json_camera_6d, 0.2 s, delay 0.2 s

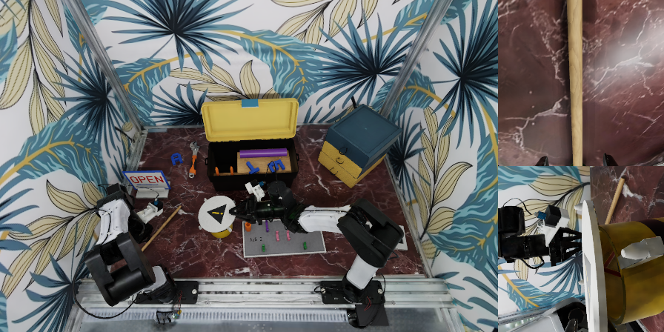R -52 158 896, -96 14 25, 29 56 77, 16. L -370 248 933, 2 59 81, 84 43 -33, 33. Camera 974, -2 -56 -83
{"right": {"position": [-0.052, 0.158, 0.896], "rotation": [0.038, -0.814, 0.579, 0.285, 0.564, 0.775], "gripper": 0.016}, "left": {"position": [-0.370, 0.248, 0.933], "rotation": [0.541, -0.686, 0.487, 0.841, 0.429, -0.329], "gripper": 0.033}}

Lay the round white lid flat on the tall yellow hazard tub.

{"right": {"position": [-0.053, 0.157, 0.894], "rotation": [0.037, -0.818, 0.573, 0.279, 0.559, 0.780], "gripper": 0.079}, "left": {"position": [-0.370, 0.248, 0.933], "rotation": [0.541, -0.686, 0.488, 0.841, 0.430, -0.329], "gripper": 0.034}}
